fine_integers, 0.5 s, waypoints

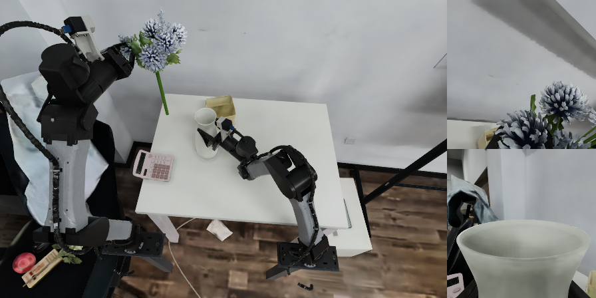R 407 86 189, 53 82 23, 84 -54 -1, 69. L 354 254 558, 95 -32 -2, -26 -81 53, 34. Camera -161 -5 965, 52 2 -86, 7 -100 2
40701,8599,18880,-13909,-7506,-17562,6897,35431,25415,55843,18855,2211,16765,3365

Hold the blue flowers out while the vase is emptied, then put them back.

40736,8704,18872,-13870,-7497,-17551,2852,34413,26398,55947,18952,2442,16815,0
